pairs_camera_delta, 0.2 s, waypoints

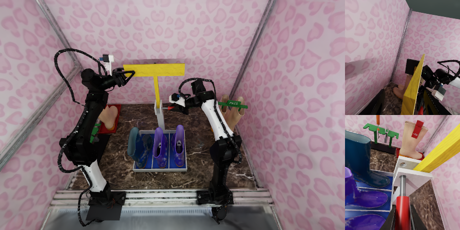R -1 -40 772, -86 21 47, -1 -92 40, 21. L -204 -219 670, 90 -43 8, 32 52 -79, 55. Camera 889, -2 -63 -78

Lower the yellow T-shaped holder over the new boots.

R: position x=+5 y=+1 z=-3 rotation rx=+0.1 ry=+1.4 rz=+0.2 grip=-21 | L: position x=-1 y=-2 z=-1 rotation rx=-0.2 ry=+0.0 rz=-0.4 grip=-1
